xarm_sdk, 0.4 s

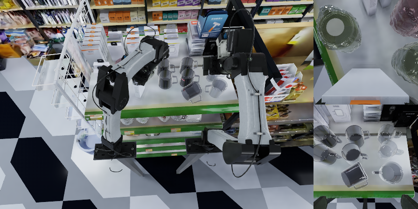R 259 -241 296, 64 1 -77, 1 -100 -1, 92. L 321 98 159, 16 45 -88, 92 -38 -3, 69. Camera -188 23 827, 47 -2 -88, -6 -100 -1
right.set_servo_cartesian([258.9, -241.2, 296.0, -179.5, -39.7, 0.0])
right.set_gripper_position(848)
left.set_servo_cartesian([321.1, 97.7, 159.0, -177.9, -28.5, 66.5])
left.set_gripper_position(633)

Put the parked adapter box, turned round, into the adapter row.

right.set_servo_cartesian([258.9, -241.2, 296.0, -179.5, -39.8, 0.1])
right.set_gripper_position(850)
left.set_servo_cartesian([328.8, 94.5, 239.6, -179.6, -28.5, 46.0])
left.set_gripper_position(574)
